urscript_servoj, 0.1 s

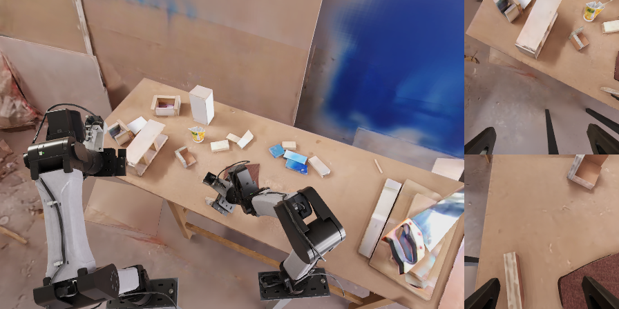R joints 27 90 35 9 -17 -28, 303 -10 52, 44 56 -70, 85 -51 12, 83. L joints 11 76 99 -85 6 11, 273 271 324, 48 0 -88, -1 -100 -1, 92. Camera -151 -45 959, 56 -2 -83, -6 -100 -1
servoj([0.4789, 1.5754, 0.6124, 0.1524, -0.2945, -0.4934]) # right
rq_move(25) # right
servoj([0.1974, 1.3190, 1.7349, -1.4772, 0.1019, 0.1862]) # left
rq_move(0) # left

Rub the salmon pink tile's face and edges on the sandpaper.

servoj([0.5719, 1.4839, 0.5180, 0.3446, -0.0254, -0.2741]) # right
rq_move(22) # right
